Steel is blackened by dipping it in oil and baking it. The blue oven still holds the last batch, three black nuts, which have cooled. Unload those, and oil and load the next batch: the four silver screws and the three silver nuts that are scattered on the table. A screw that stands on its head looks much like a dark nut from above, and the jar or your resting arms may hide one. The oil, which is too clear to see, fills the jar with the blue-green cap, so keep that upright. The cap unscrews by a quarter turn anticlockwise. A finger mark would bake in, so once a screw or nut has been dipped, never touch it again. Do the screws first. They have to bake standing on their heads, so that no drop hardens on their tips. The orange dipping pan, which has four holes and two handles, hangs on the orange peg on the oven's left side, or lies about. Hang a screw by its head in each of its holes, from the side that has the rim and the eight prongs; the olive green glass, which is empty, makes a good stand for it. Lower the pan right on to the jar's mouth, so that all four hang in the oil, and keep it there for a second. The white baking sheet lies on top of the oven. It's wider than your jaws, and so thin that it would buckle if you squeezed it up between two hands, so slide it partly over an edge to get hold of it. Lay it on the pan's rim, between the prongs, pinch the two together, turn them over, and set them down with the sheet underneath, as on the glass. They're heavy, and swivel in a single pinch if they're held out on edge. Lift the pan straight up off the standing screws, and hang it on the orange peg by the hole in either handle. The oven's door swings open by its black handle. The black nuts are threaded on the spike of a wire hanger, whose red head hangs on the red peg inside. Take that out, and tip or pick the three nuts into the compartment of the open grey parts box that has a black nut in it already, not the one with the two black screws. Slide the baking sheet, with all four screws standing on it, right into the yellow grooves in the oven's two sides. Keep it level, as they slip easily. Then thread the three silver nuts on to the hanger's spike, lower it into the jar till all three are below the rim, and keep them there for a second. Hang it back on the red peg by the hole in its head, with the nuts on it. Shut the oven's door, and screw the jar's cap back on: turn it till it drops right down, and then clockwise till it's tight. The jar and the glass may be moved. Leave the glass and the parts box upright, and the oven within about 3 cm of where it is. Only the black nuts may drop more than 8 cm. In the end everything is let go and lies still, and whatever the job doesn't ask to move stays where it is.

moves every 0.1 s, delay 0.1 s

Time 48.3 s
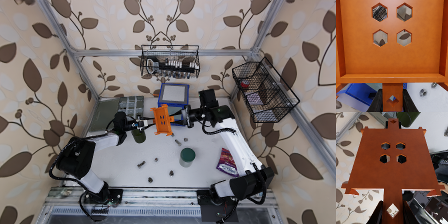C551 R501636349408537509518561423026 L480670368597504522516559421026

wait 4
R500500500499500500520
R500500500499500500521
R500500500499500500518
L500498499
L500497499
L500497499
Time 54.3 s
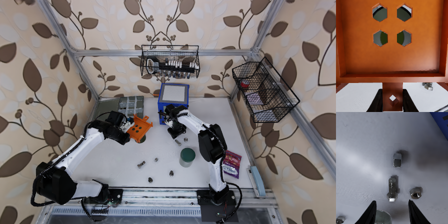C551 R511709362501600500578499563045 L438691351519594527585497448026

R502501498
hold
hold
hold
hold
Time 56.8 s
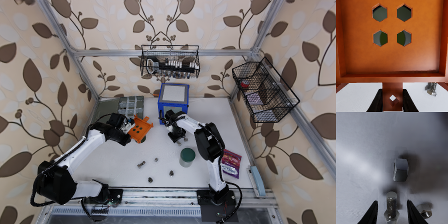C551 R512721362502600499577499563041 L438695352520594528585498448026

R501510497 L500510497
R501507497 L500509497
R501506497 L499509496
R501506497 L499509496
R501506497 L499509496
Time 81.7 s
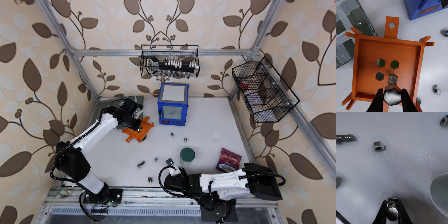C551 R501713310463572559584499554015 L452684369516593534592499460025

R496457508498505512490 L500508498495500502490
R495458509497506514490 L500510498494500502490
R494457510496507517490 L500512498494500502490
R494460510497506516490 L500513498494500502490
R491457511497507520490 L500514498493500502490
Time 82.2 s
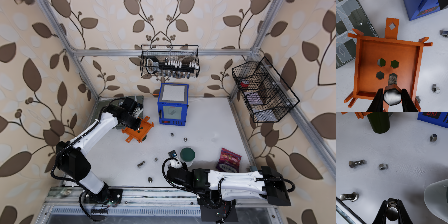C551 R499697315456566561587515547015 L452683369515593533592499460025

R490457512496508523490 L500513498493500503490
R489455514496509527490 L500512499494500502490
R486452516496510531490 L500512498495500502490
R483449516497510533490 L500512498495500502490
R482447517497510535490 L500511498496500502490
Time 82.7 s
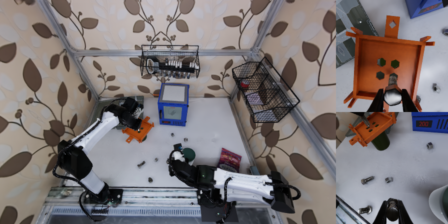C551 R499689319451559564587533536015 L452683369514594531592499460025

R481445517497510536490 L500510498496500501490
R482442518498510537490 L500506498
R482440518499510537490 L500503499
R483439518499509537490 L500502499
R484438518499510537490
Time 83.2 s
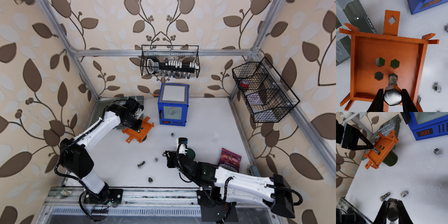C551 R495678326444545570575562521015 L452686368513595527592499460025

R484439519499510537490
R485440519499510537490
R487439520500511537490
R489437520500511538490
R491435521501512538490
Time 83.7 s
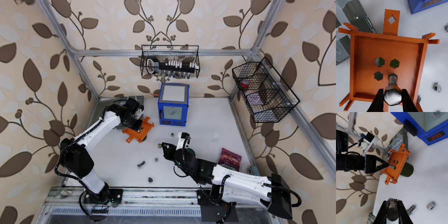C551 R490667333441530575554584509015 L452686368513595527592499460025

R493435521501513538490
R494436521501513537490
R497445515502509530490
R498448515501509530490
R499452515501509529490
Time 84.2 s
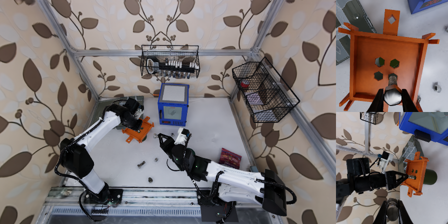C551 R488656339445515582529596501015 L452686368513595527592499460025

R498455513502508527490
R499459513502509527490
R500462513502509527490
R500464513502508527490
R500465509503506523490
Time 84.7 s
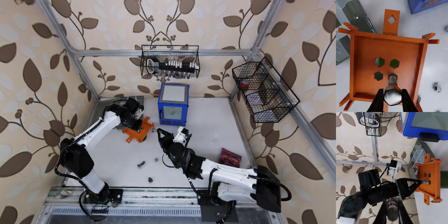C551 R486652344451507587509600497015 L452686368513595527592499460025

R501465508503506522490
R501467508503506522490
R500469509502506523490
R500471509502506523490
R501470506503504519490
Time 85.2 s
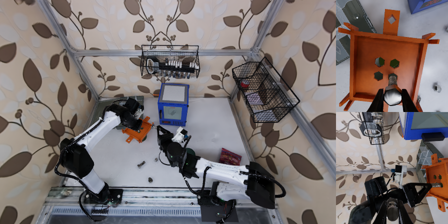C551 R486651347457502590495600496015 L452686368513595527592499460025

R502470504504503516490
R502470502504501513490
R502472501504501511490
R501474501504500509490
R501475501504500509490
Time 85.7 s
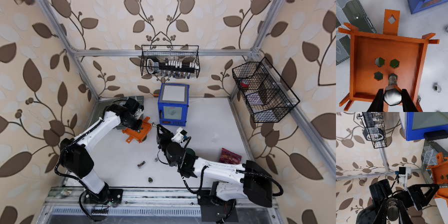C551 R486649348460498591486599496015 L452686368513595527592499460025

R501479501503500507490
R501486500502500505490
R501493500
R501498499
R500499499
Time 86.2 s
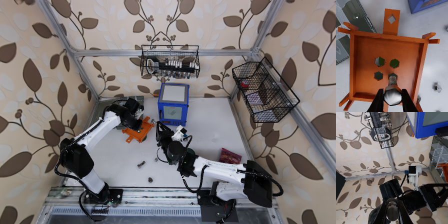C551 R486644348460493591480598499015 L452686368513595527592499460025

hold
L500501500
L500501501
L500503501
L501504502501500500490
L501505501
L501505503
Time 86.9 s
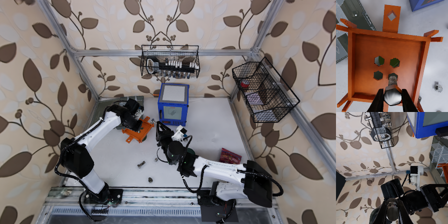C551 R486644348460493591480598499015 L452687368513596526592499460025

L501506502
L502506502
L502504502
L502503503
L502504503
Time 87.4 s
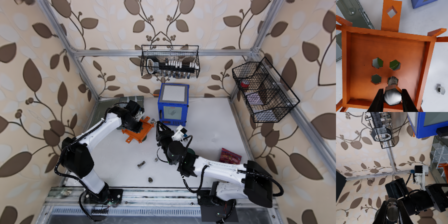C551 R486643348460492591479598499015 L452691368513596526592499460025

L502505503
L502505503
L502501503
L502499503
L502497503
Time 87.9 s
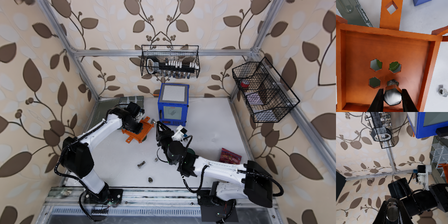C551 R486643348460493591480598499015 L452693367513596526592498460025

L502497503
L502497503
L502497503
L501497503
L501497502
L501498501
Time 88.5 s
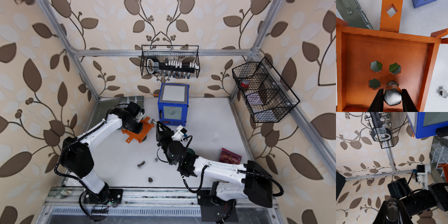C551 R486643348460493591480598499015 L452693368513596526592498460025

L501498501
L501498501
L501498501
L501498501
L500498501
L500498501
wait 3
L500498500501500500521
L500499500501500500521
L500499500501500500518
L499500498
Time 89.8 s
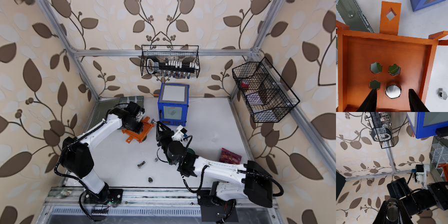C551 R486643348460493591480598499015 L453693369514595528592498460044

L498502496
L498503496
L498502497
L498499498
L499491498
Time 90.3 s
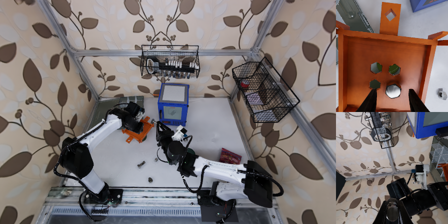C551 R486643348460493591480598499015 L453693369514595528592498460045

L500484498498499500500
L504468498498497496500
L507456499497495491500
L512453494493492486500
L516455488489491482500
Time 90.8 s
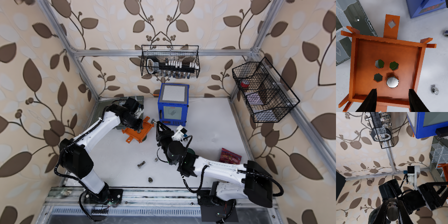C551 R486643348460493591480598499015 L454683369517594530593495463045

L516464484485489479500
L517473483483488478500
L518482482481488478500
L521483484481489477500
L522481486481489476500
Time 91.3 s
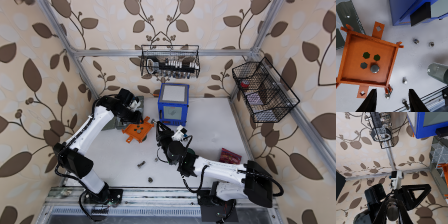C551 R486643348460493591480598499015 L458667365535591523593470478045

L522479487481489476500
L522476488481490476500
L521474487480491476500
L521472487480491475500
L520471487479492475500
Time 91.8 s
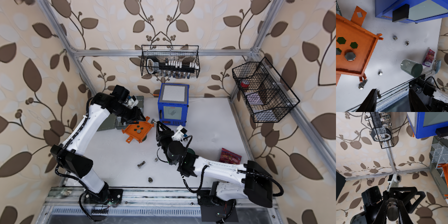C551 R486643348460493591480598499015 L464657361557581514582442501045

L519470486478492476500
L518465486478493476500
L517464486478494475500
L516464485477495475500
L514470485476496476500
